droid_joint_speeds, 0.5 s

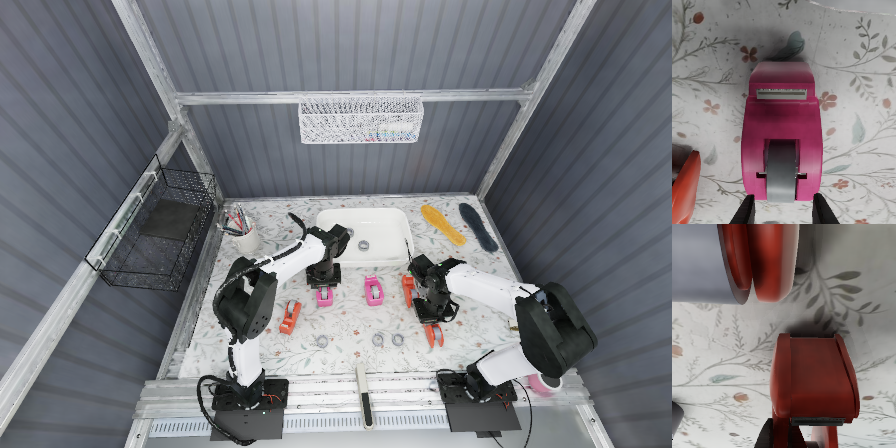R joints 26 86 47 -58 -2 22, 173 -209 42, -15 -2 -99, 7 -100 1, 9. L joints -35 108 83 -64 0 -37, 282 105 77, -2 1 -100, 2 -100 -1, 33. Camera -121 66 886, 63 0 -77, -2 -100 -1

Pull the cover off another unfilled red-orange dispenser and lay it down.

[0.08, -0.43, -0.09, -0.18, 0.16, -0.32, 1.00, 0.03, -0.08, 0.10, -0.13, 0.22, 0.65, 0.65]
